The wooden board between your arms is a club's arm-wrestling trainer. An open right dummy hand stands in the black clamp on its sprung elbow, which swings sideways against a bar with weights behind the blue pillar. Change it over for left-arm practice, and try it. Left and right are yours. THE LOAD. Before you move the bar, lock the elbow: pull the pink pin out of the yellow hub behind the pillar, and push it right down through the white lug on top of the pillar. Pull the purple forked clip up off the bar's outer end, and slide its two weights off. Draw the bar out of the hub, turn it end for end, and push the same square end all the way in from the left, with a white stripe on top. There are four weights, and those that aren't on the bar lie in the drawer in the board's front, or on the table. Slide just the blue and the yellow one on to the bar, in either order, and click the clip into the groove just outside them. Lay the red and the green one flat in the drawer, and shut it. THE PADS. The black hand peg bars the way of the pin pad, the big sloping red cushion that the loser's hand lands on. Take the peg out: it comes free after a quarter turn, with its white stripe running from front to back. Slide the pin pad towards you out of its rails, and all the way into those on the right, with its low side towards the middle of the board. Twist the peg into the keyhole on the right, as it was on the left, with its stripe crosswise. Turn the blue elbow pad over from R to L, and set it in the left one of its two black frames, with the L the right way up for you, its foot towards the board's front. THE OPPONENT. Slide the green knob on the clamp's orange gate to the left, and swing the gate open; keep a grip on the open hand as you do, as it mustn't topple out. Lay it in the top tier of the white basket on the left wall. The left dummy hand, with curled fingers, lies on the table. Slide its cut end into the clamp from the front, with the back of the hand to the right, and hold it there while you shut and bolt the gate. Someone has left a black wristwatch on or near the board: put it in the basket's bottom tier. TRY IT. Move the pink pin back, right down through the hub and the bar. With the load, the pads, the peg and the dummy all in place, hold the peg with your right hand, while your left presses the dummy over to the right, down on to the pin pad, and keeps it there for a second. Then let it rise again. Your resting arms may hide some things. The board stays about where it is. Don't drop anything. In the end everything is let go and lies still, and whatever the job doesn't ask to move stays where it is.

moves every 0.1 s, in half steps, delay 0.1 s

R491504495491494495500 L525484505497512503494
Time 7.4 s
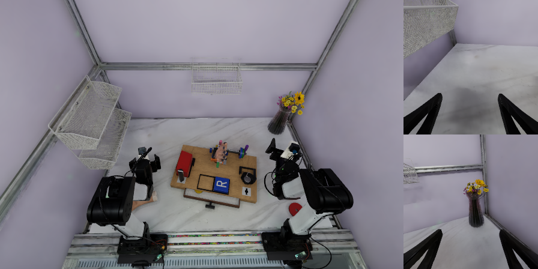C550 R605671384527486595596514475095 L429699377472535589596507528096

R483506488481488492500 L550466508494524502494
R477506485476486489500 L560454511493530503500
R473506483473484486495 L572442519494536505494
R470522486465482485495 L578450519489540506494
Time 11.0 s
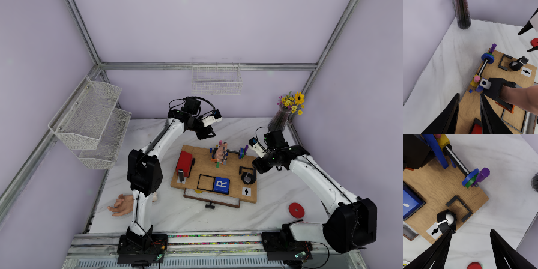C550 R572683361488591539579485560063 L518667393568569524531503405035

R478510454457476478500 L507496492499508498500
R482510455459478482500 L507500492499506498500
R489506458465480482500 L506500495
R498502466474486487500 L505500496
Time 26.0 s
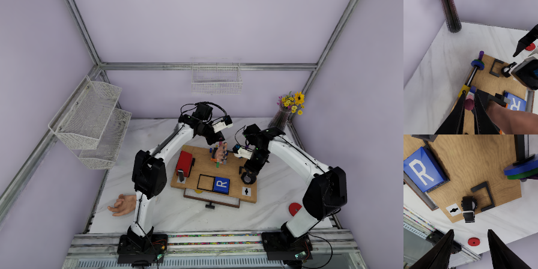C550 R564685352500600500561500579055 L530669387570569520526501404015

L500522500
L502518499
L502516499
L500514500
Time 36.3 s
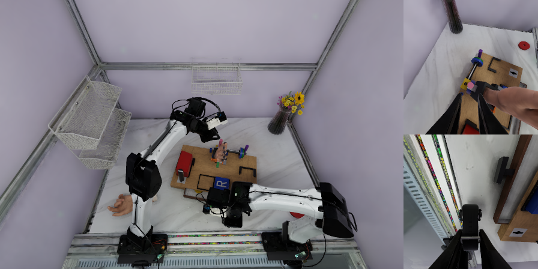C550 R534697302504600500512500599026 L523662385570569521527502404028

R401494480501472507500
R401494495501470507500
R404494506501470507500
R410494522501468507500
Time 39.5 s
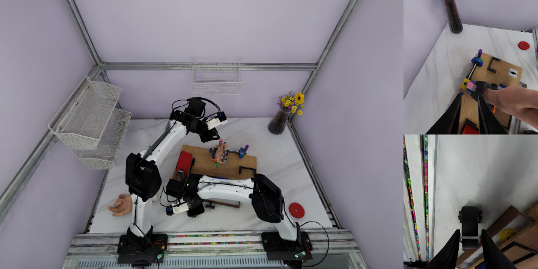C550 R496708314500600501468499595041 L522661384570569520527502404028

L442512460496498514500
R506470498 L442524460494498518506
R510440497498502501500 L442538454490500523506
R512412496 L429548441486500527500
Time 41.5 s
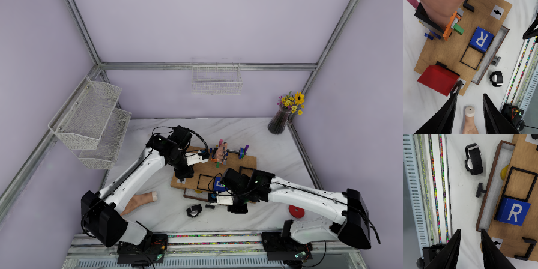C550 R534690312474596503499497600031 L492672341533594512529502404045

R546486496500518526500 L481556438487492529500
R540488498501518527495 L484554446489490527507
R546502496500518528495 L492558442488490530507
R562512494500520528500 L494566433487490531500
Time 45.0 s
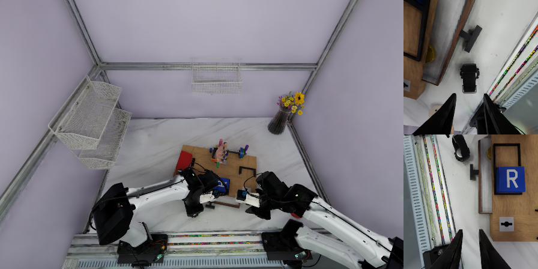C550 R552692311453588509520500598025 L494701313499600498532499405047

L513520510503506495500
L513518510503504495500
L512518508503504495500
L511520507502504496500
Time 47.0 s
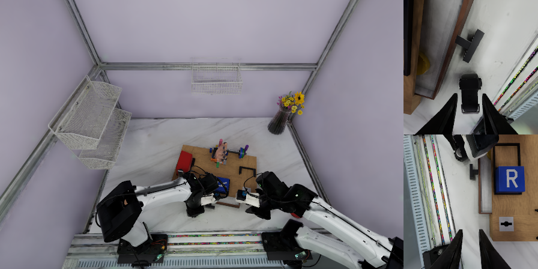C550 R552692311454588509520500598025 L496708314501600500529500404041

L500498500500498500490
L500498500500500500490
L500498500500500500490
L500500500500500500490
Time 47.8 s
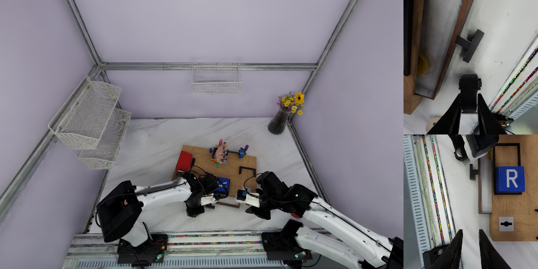C550 R552692311454588509520500598025 L496708314501600500529500404026

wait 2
L496470501502498499500
L493440501503496500500
L493438501
R474510506 L474434503512488498500
R445522511 L448440503517478502500
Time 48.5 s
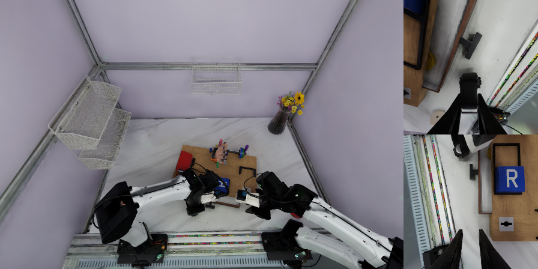C550 R552692311454588509520500598025 L496703315501600500529500404026

R429526517 L434442502519474505500
R419532524 L427448515521470506500
R414528531503508503500 L422456525522466511500
R414522531505506506500 L426462529520466512500
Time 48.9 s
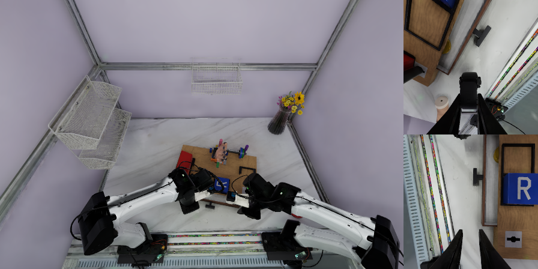C550 R543698312457590505517502598025 L489693316502600510539508408026

R408518533508506509500 L427460536522468511500
R406518533508506509500 L429456542523468510500
R409518530506506508500 L433454547525470508500
R436510523505506509500 L435448553526470507500
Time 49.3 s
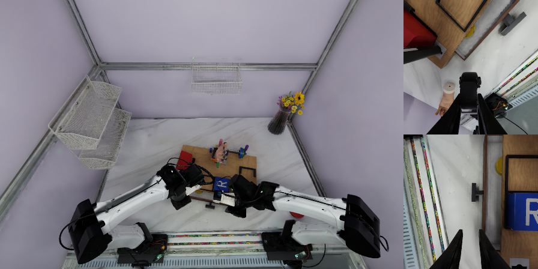C550 R530703315457590506518502598025 L479689321494598517553518417026

R464500519505506509500 L433448557528468509500
R483496511505504506500 L434448556528470509500
R491498508 L433450557526472510500
R494500505 L433448560526472510500
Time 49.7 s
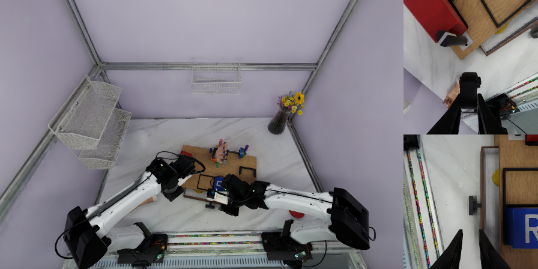C550 R525704317455589508520501598025 L469683328487596525564528428026

R494500502 L432448563526472510500
R496500501 L434448564526474513500
L431450564524476514500
L432454565524476514500
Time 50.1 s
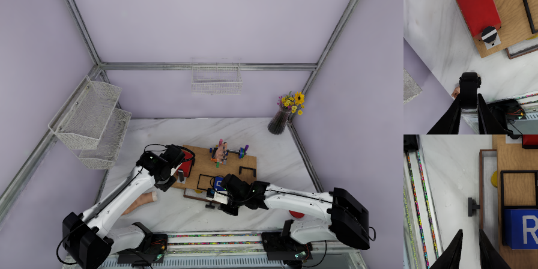C550 R524703317454588509520500598025 L460678336480593530573535441026

L432454568524476517500
L436454573525476515500
L435452576525474515500
L434452577527474517500
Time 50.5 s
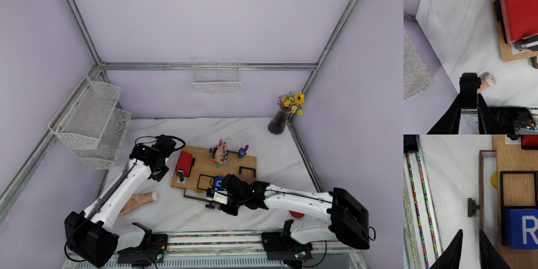C550 R524703318454588510520500598025 L450673344470589533578543455026

L432450578527474517500
L434450577527474517500
L433450580528472519500
L433450580528472519500
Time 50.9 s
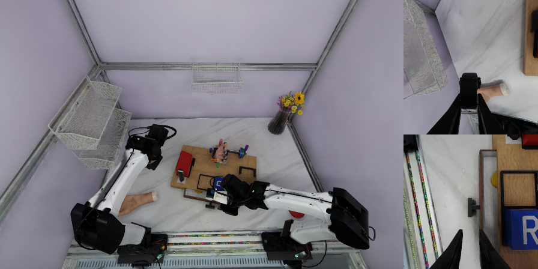C550 R524703318454588510520500598025 L439668355458584535581552472026

L435450579526472520500
L436452580526470520500
L440452585526468520500
L440454585526466520500
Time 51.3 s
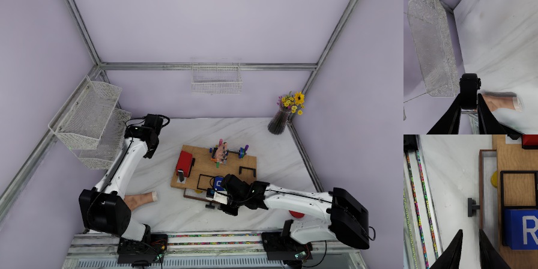C550 R524703318454588510520500598025 L432664365449579534580558484026

L428458574525470518500
L417462562524472517500
L409464550523476515500
L406470540519484513500
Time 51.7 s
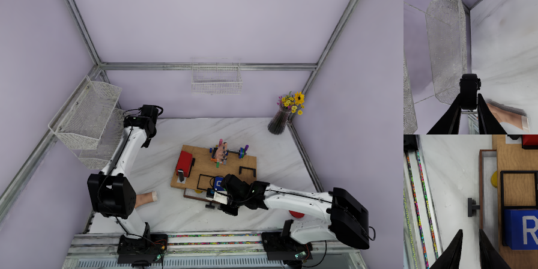C550 R524704318454588510520500598025 L421661377439573531577564500026

L405478528514492511500
L414482518512496511500
L426502516509500508500
L440518512508504507500
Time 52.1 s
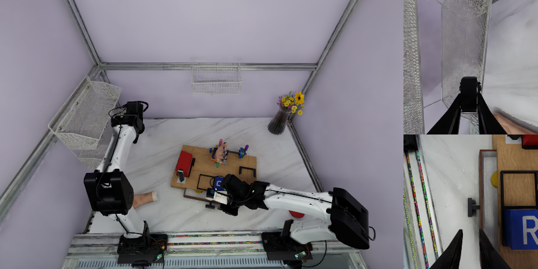C550 R524704318454588510520500598025 L406661379434569529574567508026

L461510516509506505500
L470504517513504503500
L475496520517504505500
L474500516515502503500
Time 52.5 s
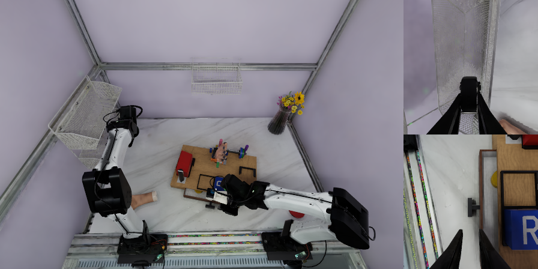C550 R524704318454588510520500598025 L400667379434570528574567505026

L479496512514502504500
L482488512515502503500
L483486514515502503500
L482488509514500504500
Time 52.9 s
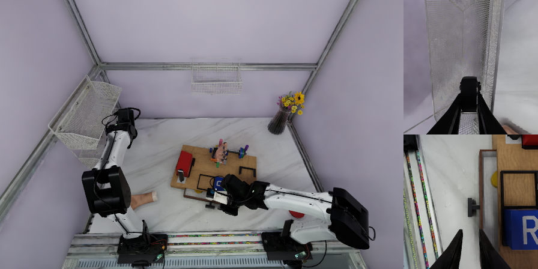C550 R524704318454588510520500598025 L398670379434570528574567505026

L481488508514500504500
L482490509514500504500
L482490509514500504500
L485486510514500504500
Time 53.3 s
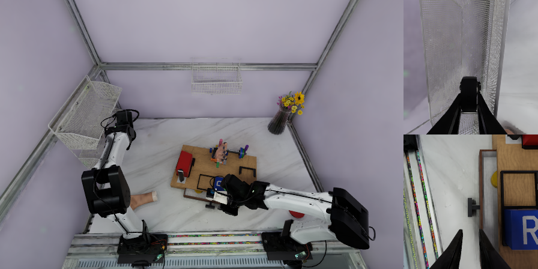C550 R524704318454588510520500598025 L396673379434570529574567505026

L489482509514500504500
L492480509513500503500
L495480507513500503500
L494480505511500501500
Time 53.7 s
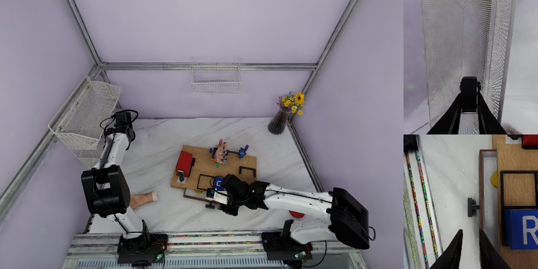C550 R524704318454588510520500598025 L395673380434569530573568506026

L494480505511500501500
L495482504510500502500
L497482503508500504500
L498486504505500503500
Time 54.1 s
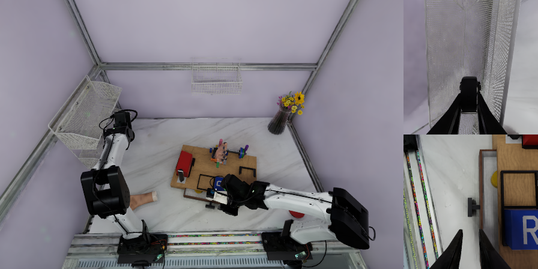C550 R524704318454589510520500598025 L394673380434568532573568508026

L497492503
hold
hold
hold
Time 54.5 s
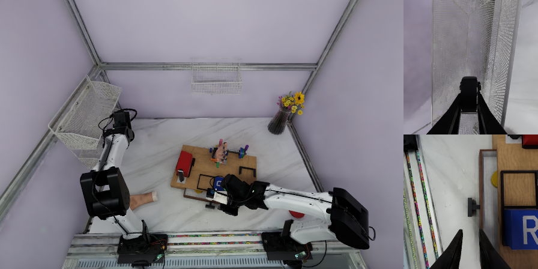C550 R524704318454589510520500598025 L394671381434567533573568509026

hold
R493516501 L499500498500498500514
R484532500 L499500498500498500511
R480542501 L519480492500498500507
R478544502503500500500 L540458486
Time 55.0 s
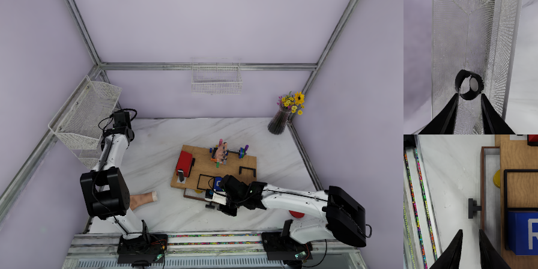C550 R524705317455589509520500598025 L394671381433567533573568509038

R484528505505502503500 L539458484
R486514509507502505500 L555452486
R491504508505504506500 L565458481
R493504508504502505500 L576460479
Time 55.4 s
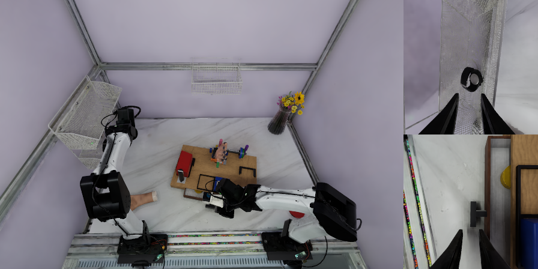C550 R522711317456590508518500598025 L399666380433566534572568509038

R497506505 L559472481496496498500
R498510504 L558480476495502491500
R500512503 L567486474496508485500
R500512503 L565486475497510484500
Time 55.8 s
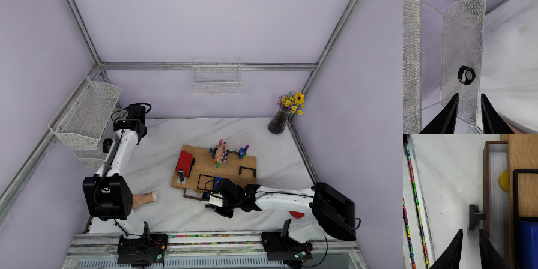C550 R520711317455589509519499598025 L411660379435567536573568507038

R498512501 L571492483501520476500
R497512503 L567504487502528468500
R497512503 L569516490501536460500
R497514503 L573528492500542459500
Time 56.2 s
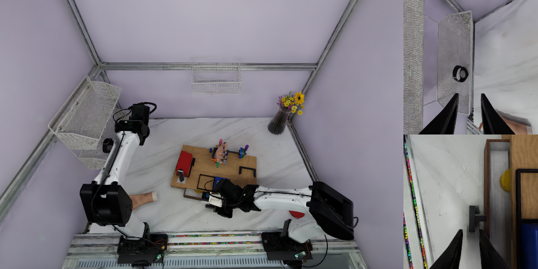C550 R520712317455589509519499598025 L420657377445571544580560502038

R497514503 L578532498499546457500
R497514503 L579532503499548457500
R497512503 L581530504502550458500
R497512503 L582528503502550458500
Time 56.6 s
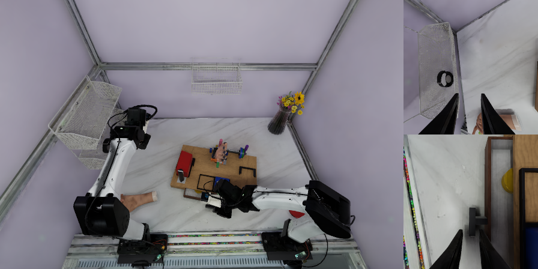C550 R519714318455589509518499598025 L428659376465578552588547489038

R498512501 L584524502503552456500
R500512503 L585520503505552455500
R500512503 L587518502505552455500
R498510504 L590516499505552455500
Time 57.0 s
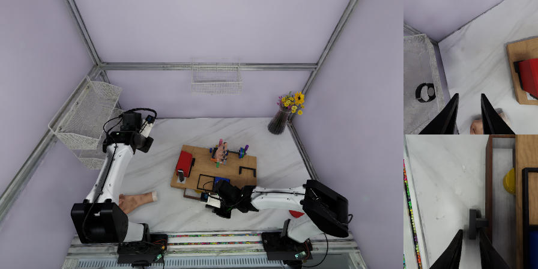C550 R519715318455589509518499598025 L438663375495581558591528469038

R500510503 L587514499506550457500
R500510503 L580510497505546462500
R500508503 L570506497505540465500
R501508502 L554502497504530473500
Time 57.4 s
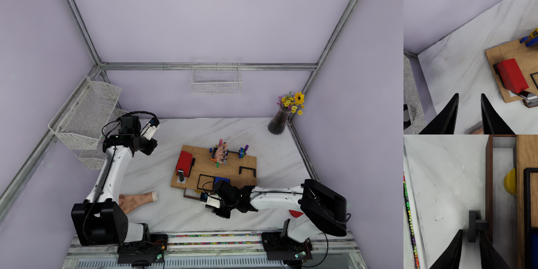C550 R518716318455589509518499598025 L446666375517579559587515454038

R501508502 L546504496504526476500
R501508502 L542506494501524479500
R501508502 L539508494501524479500
R501508502 L539508494501524479500
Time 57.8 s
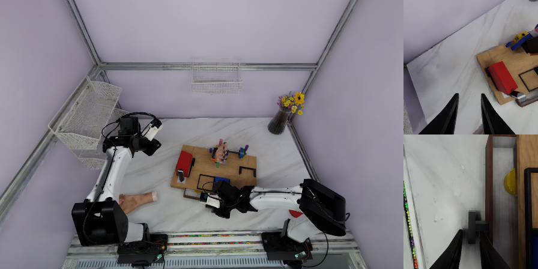C550 R518716318455589509519499598025 L451665375531575558583509445038

R498504501 L539510494499524480500
L539512494499522480500
L535512495499518483500
L527514496496514485500
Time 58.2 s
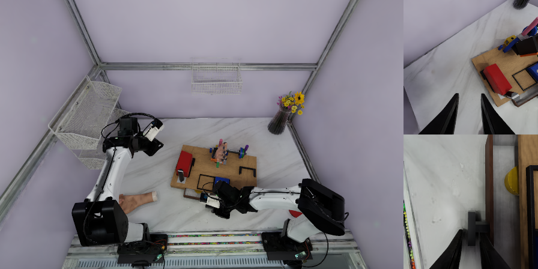C550 R518717318455589510519499598025 L455665375540572557579505439038

L520512496496512488500
L519512498495510491500
L516512497495508491500
L516512497495508491500
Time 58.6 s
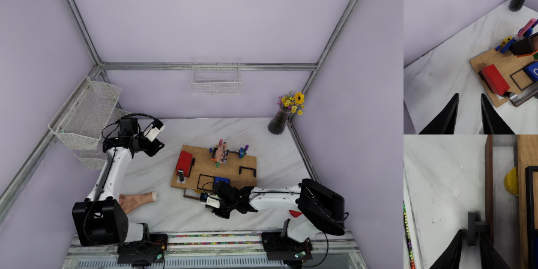C550 R518717318455588510519499598025 L456665375542571557578504437038

L514512499495506491500
L509512498495506494500
L506508498
L502504499
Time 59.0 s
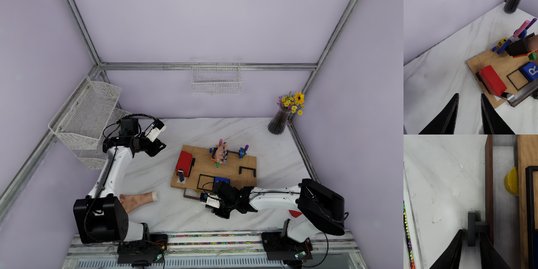C550 R518717318455589510519499598025 L457666375547570554576500435038

hold
hold
R502502499499500498475
R502502499499500498475
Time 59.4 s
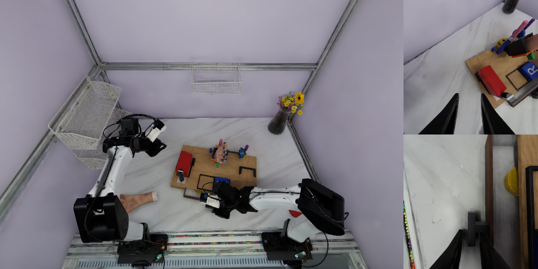C550 R518717318455589510519499598025 L458666375548570553575499434038

R502500499500500500491
R502500499499500498491
R502502499499500498491
hold
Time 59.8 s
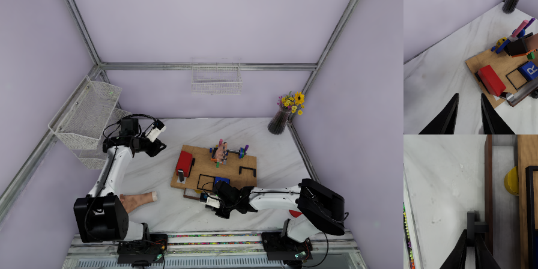C550 R518717318455589510519499598010 L458667375548570553575499434038

hold
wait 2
R497500477
R492500455
R493500459
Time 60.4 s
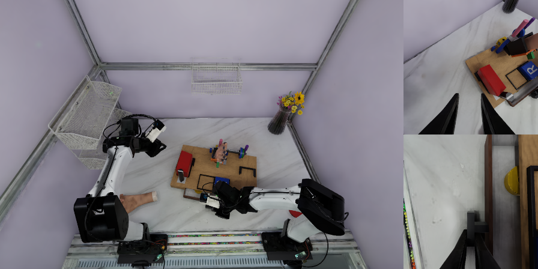C550 R518717317455589510519499598010 L458667375548570553575499434038

R493500459
R494500464
R493500459
R496500473
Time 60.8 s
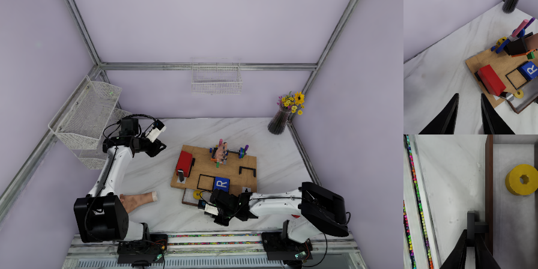C550 R516717310456589509519500598010 L458667375548570553575499434038

R496500480
R496500483
R496500480
R495500481
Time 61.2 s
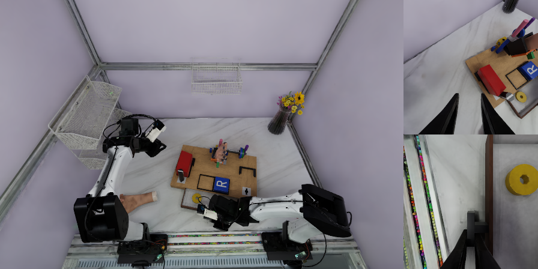C550 R515717306456589509519500598010 L458667375548570553575499434038

R496500483
R496500483
R496500485
R497500490
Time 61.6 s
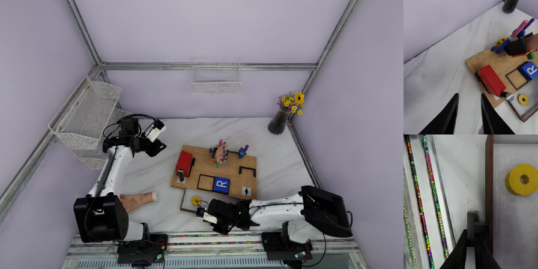C550 R515717302456590509519500598010 L458667375548570553575499434038

R499500496
hold
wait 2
R498500501503502503514
R498500501503502503513
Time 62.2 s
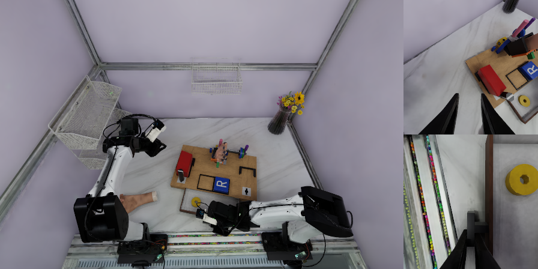C550 R515717301456590509519500598010 L458667375548570553575499434038

R498500501503502503511
R497496503
R498496504
R500496503
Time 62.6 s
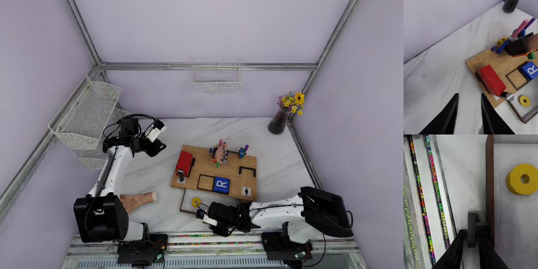C550 R515717301456589510519499598022 L458667375547570553575499434038

R516464500
R530430496500500503500
R552418507499500506500
R565426520498498507500
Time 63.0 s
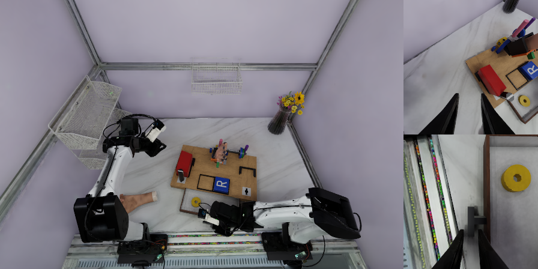C550 R517712301454588510520499598022 L458667375547570553575499434038

R567458523498498501500
R575484529497496497500
R575492529497492500500
R576490536498490504500
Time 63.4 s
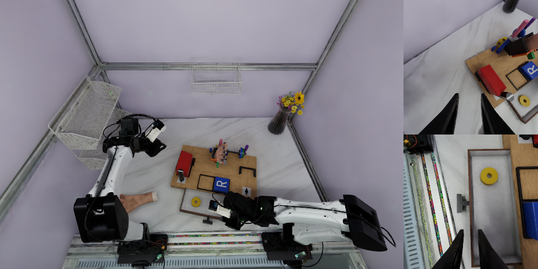C550 R527704307451586513524498597022 L458667375547570553575499434038

R570482539499488508500
R563480536499484511500
R559480535499482511500
R556482534500480513500
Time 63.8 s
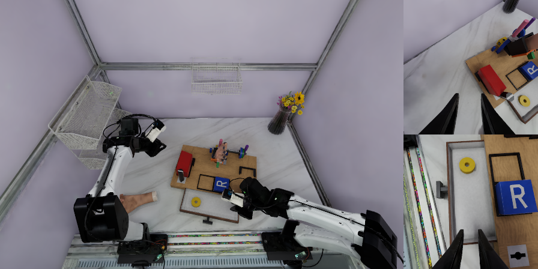C550 R539702317448584516528499596022 L458667375547570553575499434038

R552480532500478516500
R549476535501476517500
R542470536502476519506
R536464541504474520506
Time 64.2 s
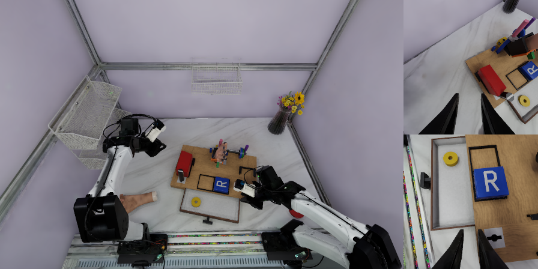C550 R550701326446582517530500596022 L458667375547570553575499434038

R532456549506476523500
R530452553509478526500
R527452555509478526500
R525452557509480526500
